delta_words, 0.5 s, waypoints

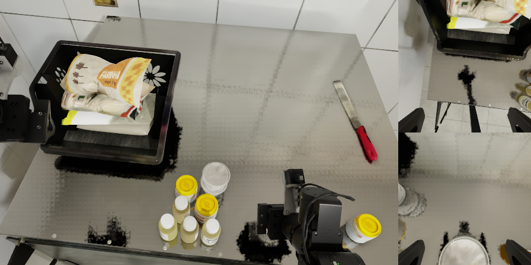R 219 623 234, -2 73 68, 100 -1 4, 91. L -285 394 280, -2 90 44, 100 1 2, 92. Camera 702, 4 81 58, 100 -5 0

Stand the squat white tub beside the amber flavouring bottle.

R left 1 up 138 away 7 tipnear 1 open 1 L right 0
